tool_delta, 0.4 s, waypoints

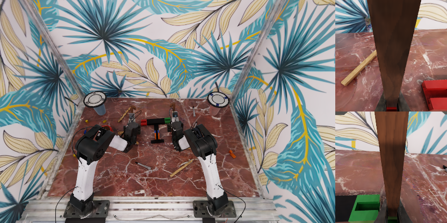R 61 872 633, -7 26 96, 100 -4 8, 14. L -216 871 601, -14 36 92, 99 11 11, 14. Camera 911, 2 78 63, 100 -2 0

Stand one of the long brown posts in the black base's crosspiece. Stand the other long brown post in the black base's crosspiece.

R512498503498506502486 L514519503503510490486
